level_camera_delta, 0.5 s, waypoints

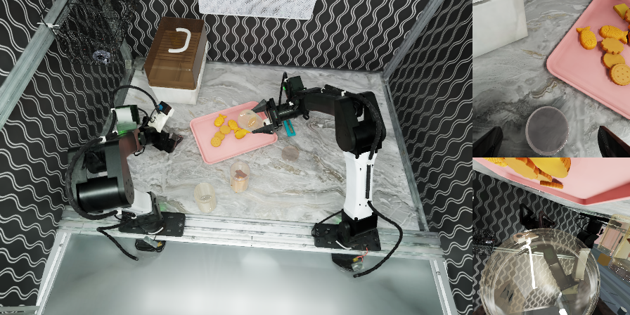R 69 736 543, -95 18 -25, 29 28 -91, 64. L -221 781 527, 43 67 60, 82 -1 -57, 93. Camera 856, 2 88 48, 100 -2 0

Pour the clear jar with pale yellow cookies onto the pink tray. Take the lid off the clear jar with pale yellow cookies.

R534490435610482523483 L500500500500500500499
